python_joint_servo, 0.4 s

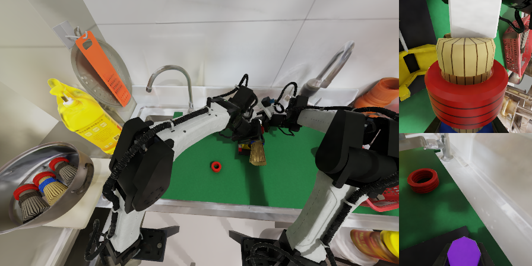R joints -15 131 90 -23 -63 -61, 507 -211 61, 42 81 -41, 88 -47 0, 26. L joints -40 126 105 -37 36 -39, 347 -193 116, -5 -73 -68, -19 -67 72, 38. Camera 78 -2 556, 55 7 -83, 7 -100 -3
right.servo_j([-0.259, 2.289, 1.577, -0.405, -1.093, -1.065])
right.gripper.move(0.026)
left.servo_j([-0.700, 2.203, 1.839, -0.649, 0.631, -0.676])
left.gripper.move(0.038)

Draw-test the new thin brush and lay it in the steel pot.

right.gripper.move(0.000)
left.servo_j([-0.711, 2.252, 1.830, -0.676, 0.623, -0.758])
left.gripper.move(0.000)
